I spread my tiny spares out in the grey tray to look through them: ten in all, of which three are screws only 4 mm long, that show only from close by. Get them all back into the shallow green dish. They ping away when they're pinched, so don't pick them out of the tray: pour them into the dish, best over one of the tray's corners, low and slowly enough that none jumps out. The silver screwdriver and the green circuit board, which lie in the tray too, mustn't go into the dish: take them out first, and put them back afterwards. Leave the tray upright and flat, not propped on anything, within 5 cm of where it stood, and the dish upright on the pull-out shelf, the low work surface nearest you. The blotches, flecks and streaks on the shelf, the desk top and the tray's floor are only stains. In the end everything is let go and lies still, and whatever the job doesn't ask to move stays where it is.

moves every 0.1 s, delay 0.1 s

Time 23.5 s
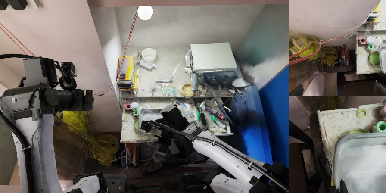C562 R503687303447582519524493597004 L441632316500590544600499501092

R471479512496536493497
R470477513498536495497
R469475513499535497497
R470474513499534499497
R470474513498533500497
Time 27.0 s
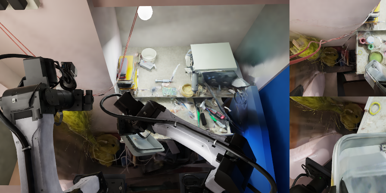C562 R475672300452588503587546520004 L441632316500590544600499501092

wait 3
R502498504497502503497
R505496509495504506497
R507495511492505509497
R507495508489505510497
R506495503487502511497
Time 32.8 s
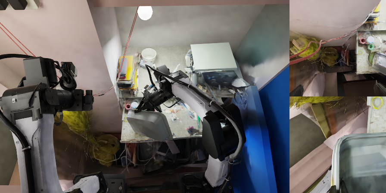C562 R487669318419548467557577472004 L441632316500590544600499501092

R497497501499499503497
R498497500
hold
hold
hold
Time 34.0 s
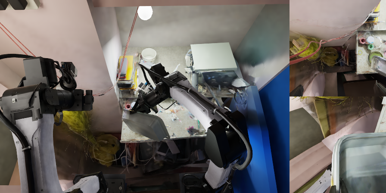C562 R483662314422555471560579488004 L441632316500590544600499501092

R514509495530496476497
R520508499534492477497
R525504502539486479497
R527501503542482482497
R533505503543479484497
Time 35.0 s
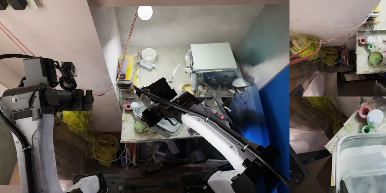C562 R497668313446583511565533568004 L441632316500590544600499501092

R552532505535472491497
R550534503533470492497
R544537501529470495497
R537538498526469498497
R526538494522471501497
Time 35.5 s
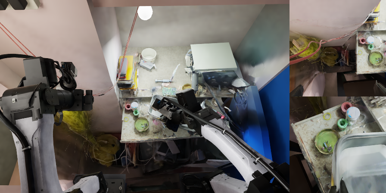C562 R516680318442577527541499591004 L441632316500590544600499501092

R518538491519473503497
R506539488512479502497
R500538485507485501497
R497531486504490500497
R500528488502495500497
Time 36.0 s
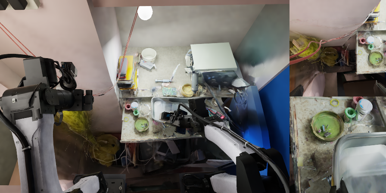C562 R521692318432569526518481597004 L441632316500590544600499501092

R501523491
R502520491500499499497
R503514492
R503510491
R503508492
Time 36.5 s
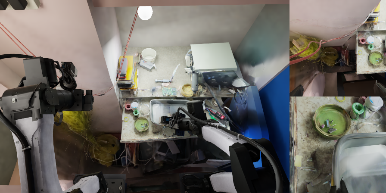C562 R520698318430567525514479597004 L441632316500590544600499501092

R503508492
R503508492
R503508492
R503506494
R503503497
R502503497
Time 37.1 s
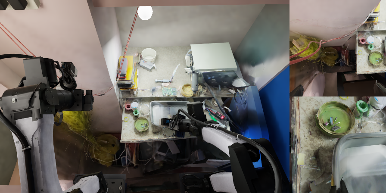C562 R520699316430568525513479597004 L441632316500590544600499501092

R502502498
R502502498
R502501499
hold
hold
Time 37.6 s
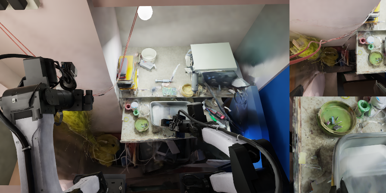C562 R520699316431568525513478597004 L441632316500590544600499501092

hold
R501501500499501499525
R501501500499501499525
R501500501501501500516
R500499502
R499498502
R499497503
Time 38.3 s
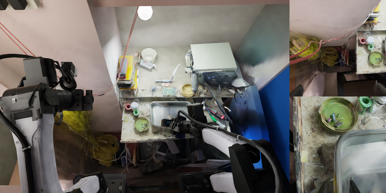C562 R521700315431569524515481597027 L441632316500590544600499501092

R498491502
R497485502503499500500
R497478500503499500500
R496473500
R496471505502499499500
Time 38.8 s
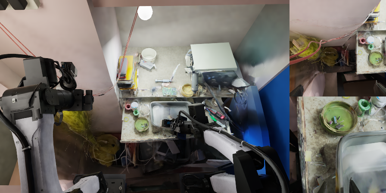C562 R522697313432569525515480597027 L441632316500590544600499501092

R495471511500500498500
R495477526498500494500
R496483539497501491500
R499488555496502486500
R501494562494502481500
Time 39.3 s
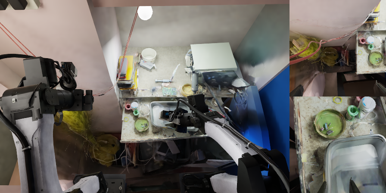C562 R522689320437575521516486598027 L441632316500590544600499501092

R504495569495501478500
R506496573496500476500
R509499569497498474500
R510501566498496473500
R512503556499495473500
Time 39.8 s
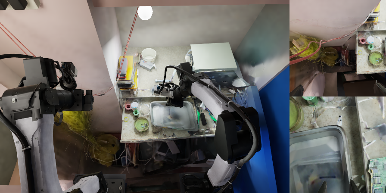C562 R524688345462592510517497599027 L441632316500590544600499501092

R513504550500495474500
R514503539500494477500
R513502533501494479500
R510498524502494484500
R506495518503495488500
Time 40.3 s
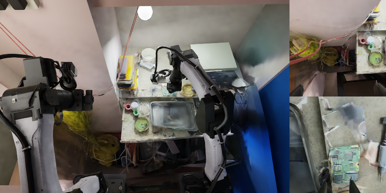C562 R531687361490599504513497599027 L441632316500590544600499501092

R502496511503495492500
R498501507502496495500
R496505504500496497500
R495506503500496498500
R494506503500496498500
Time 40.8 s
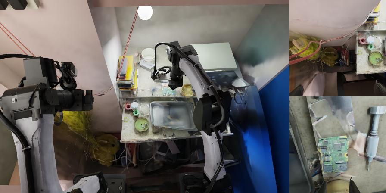C562 R533685364497600507511493599027 L441632316500590544600499501092

R494506503499496498500
R495505503500496499500
R497504501
hold
hold
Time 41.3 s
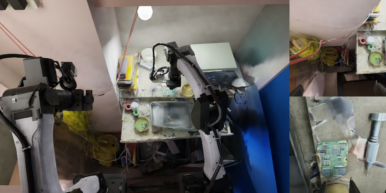C562 R531686365498600507507493600027 L441632316500590544600499501092

hold
hold
hold
R500501498
R500501498
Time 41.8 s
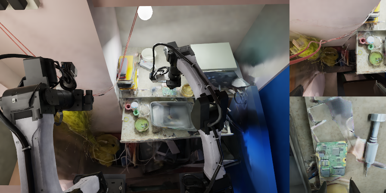C562 R531686365498600507507493600027 L441632316500590544600499501092

hold
hold
hold
hold
hold
R500502500499500500539
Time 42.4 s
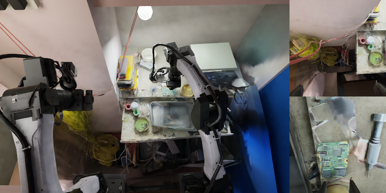C562 R531687364498600506507494600027 L441632316500590544600499501092

R499506499498500500539
R499512499497500499518
R498518498495500499500
R499524497494500498500
R500527497493500498500
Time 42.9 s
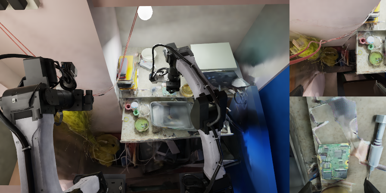C562 R531689364499600505506495600065 L441632316500590544600499501092

R501524497494500498500
R501521498495501499500
R501517498496501499500
R501515498496501499500
R501513498497500499500
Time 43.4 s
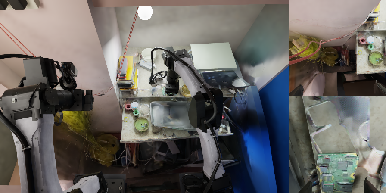C562 R531694363500600500506500600065 L441632316500590544600499501092

R501511499497500499500
R501509499
R501509499
R500508499
R500505500
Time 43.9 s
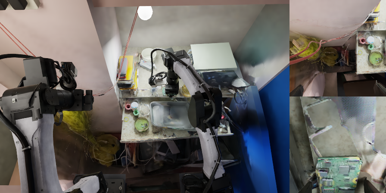C562 R531697363501600498506502600065 L441632316500590544600499501092

hold
hold
hold
hold
hold
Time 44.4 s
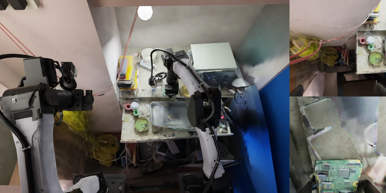C562 R531697363501600498506502600065 L441632316500590544600499501092

hold
hold
R500501500500500500476
R500501500500500500476
R500500499500500500488
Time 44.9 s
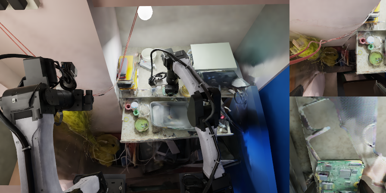C562 R531697363501600498506502600053 L441632316500590544600499501092

R500500498499500500490
R501500498499500500490
R500500500500500500490
R500495500501500501490
R500489501503500501490
R499478502505500502490
R498468502507500502490
R493456498510499503490
R488444494513499504490
R479444476514497505490
R473452461514497506490
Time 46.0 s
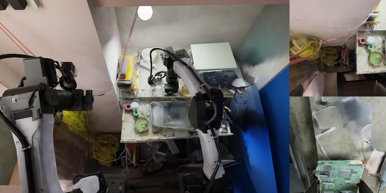C562 R529691362499600503505497600052 L441632316500590544600499501092

R476476443508498505490
R481495435505499504490
R493515441499501501490
R500526450495502500490
R505528470494504498490
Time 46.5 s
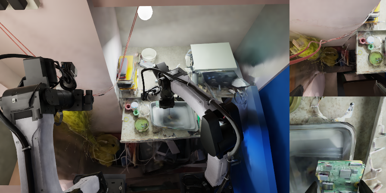C562 R521690340496600509499491600052 L441632316500590544600499501092

R506525483493504498490
R503518493495503499490
R502521494494502498490
R502516494496502499490
R502510496497501499490
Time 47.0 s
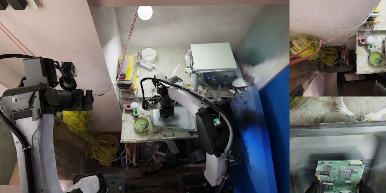C562 R523701334501600499501501600052 L441632316500590544600499501092

R501503497
R501501498
R500498498
R500498499
R500498499
R500498499
R500498499
R500498499
R500498499
R500498499
R500498499
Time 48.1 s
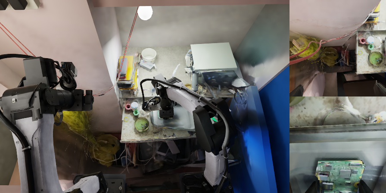C562 R523704333502600497501503600052 L441632316500590544600499501092

R500497499
R500497500
R499496501
R499496501
R499496501
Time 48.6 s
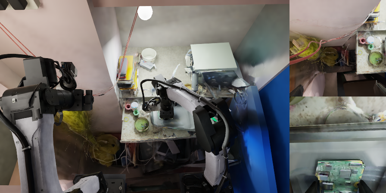C562 R523704332502600496502504600052 L441632316500590544600499501092

R499497501
hold
hold
hold
R500500500500500501515
